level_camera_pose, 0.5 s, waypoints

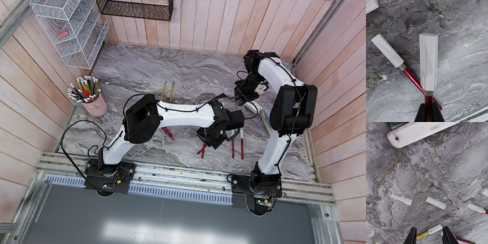R 275 749 511, -13 99 -6, 37 0 -93, 24. L 129 794 325, 1 100 2, 70 0 -71, 6. Camera 850, 2 88 47, 100 -2 0
R569687378487599494537500407024 L532698331501600502570500429006

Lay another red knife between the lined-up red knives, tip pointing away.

R569687378487599494537500407025 L541699329499600500595501470000
